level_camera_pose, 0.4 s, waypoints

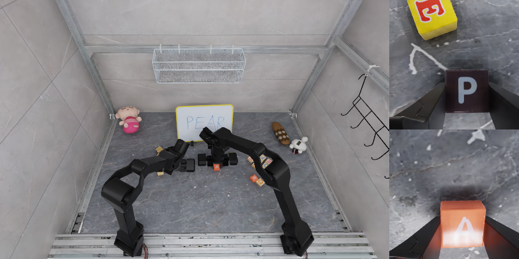R 116 847 468, 3 100 -3, 100 -3 2, 25. L -87 845 467, -2 91 42, 100 1 1, 26. Camera 864, 1 76 64, 100 -1 0
R529712367503600497600497502025 L478711367498591542600501501026

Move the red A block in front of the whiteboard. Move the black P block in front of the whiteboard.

R529712367503600497600497503036 L478711367498591542600501501053
